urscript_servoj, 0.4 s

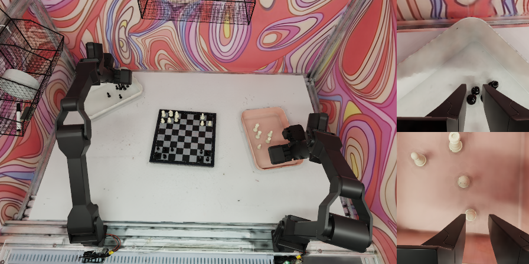R joints -14 81 49 -39 -9 -26, 293 -349 68, 35 8 -93, 23 -97 0, 19. L joints 6 142 127 -37 5 7, 627 350 81, 62 -3 -78, -5 -100 0, 14. Camera -92 -19 848, 51 0 -86, 3 -100 2
servoj([-0.2464, 1.4163, 0.8565, -0.6831, -0.1653, -0.4504]) # right
rq_move(200) # right
servoj([0.0995, 2.4786, 2.2203, -0.6454, 0.0955, 0.1191]) # left
rq_move(214) # left

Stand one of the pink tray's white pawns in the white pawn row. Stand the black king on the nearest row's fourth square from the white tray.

servoj([-0.2305, 1.4736, 0.7559, -0.5239, -0.1549, -0.4280]) # right
rq_move(194) # right
servoj([0.0945, 2.4912, 2.1001, -0.5001, 0.0907, 0.1170]) # left
rq_move(215) # left
